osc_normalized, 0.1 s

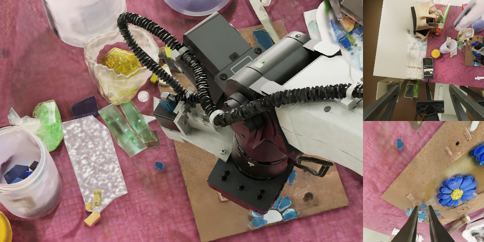R 347 -112 24, 0 0 -100, 65 -76 0, 20. L 280 272 306, 47 0 -88, 0 -100 0, 94. Camera 150 46 772, 36 -14 -92, -35 -94 0

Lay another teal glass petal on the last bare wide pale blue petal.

[0.001, 0.002, -0.004, 0.000, 0.000, 0.000, 0.57, 0.000, 0.000, 0.000, 0.000, 0.000, 0.000, -1.00]
